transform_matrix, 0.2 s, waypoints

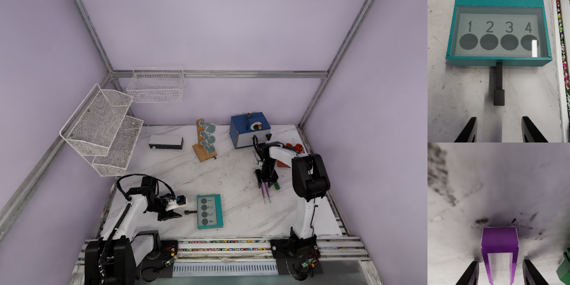R 287 -222 16, -30 -1 -95, 3 -100 0, 45. L 144 204 63, 4 -64 -76, -100 -7 0, 42. Camera -120 54 882, 63 -1 -78, -1 -100 1
right matrix: 0.954 0.031 -0.297 0.287 0.029 -1.000 -0.013 -0.222 -0.297 0.003 -0.955 0.016; gripper: 0.045
left matrix: 0.055 -0.997 0.045 0.144 -0.761 -0.071 -0.645 0.204 0.646 0.002 -0.763 0.063; gripper: 0.042

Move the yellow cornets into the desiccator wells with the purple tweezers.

right matrix: 0.954 0.023 -0.300 0.285 0.020 -1.000 -0.014 -0.223 -0.300 0.008 -0.954 0.012; gripper: 0.046
left matrix: 0.059 -0.998 0.039 0.143 -0.765 -0.070 -0.641 0.203 0.642 0.008 -0.767 0.063
